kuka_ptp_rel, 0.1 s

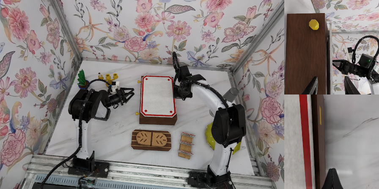R joints 22 115 95 -53 6 18, 427 -146 105, 31 1 -95, 5 -100 0, 0. L joints -5 126 42 85 52 -91, 427 137 101, 55 -83 1, -1 0 100, 41. Camera -101 41 899, 54 4 -84, 9 -100 2

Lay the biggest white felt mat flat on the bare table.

R: PTP_REL {A1 0.32, A2 0.23, A3 0.36, A4 -0.17, A5 0.11, A6 0.36}
L: PTP_REL {A1 -0.70, A2 0.06, A3 0.31, A4 -0.30, A5 -0.74, A6 0.02}
L: GRIP(42.3)
